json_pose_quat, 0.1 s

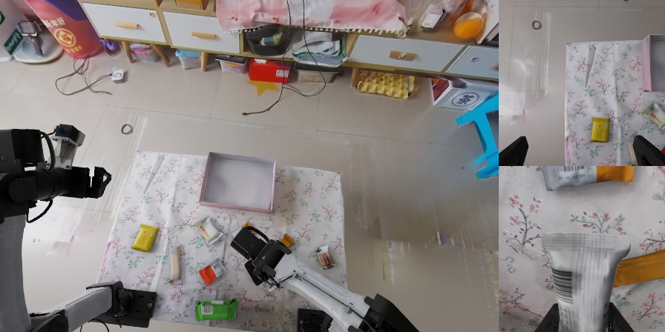R 138 -98 55, 1 1 -100, 61 -79 0, 43. L 279 351 311, 48 0 -87, -2 -100 -1, 95. Camera 70 -48 920, 41 3 -91, 10 -99 2
{"right": {"position": [0.138, -0.098, 0.055], "rotation": [0.004, -0.947, -0.321, -0.008], "gripper": 0.043}, "left": {"position": [0.279, 0.351, 0.311], "rotation": [0.004, -0.968, 0.010, -0.250], "gripper": 0.095}}

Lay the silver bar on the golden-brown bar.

{"right": {"position": [0.146, -0.110, 0.055], "rotation": [-0.002, -0.979, -0.203, -0.004], "gripper": 0.040}}
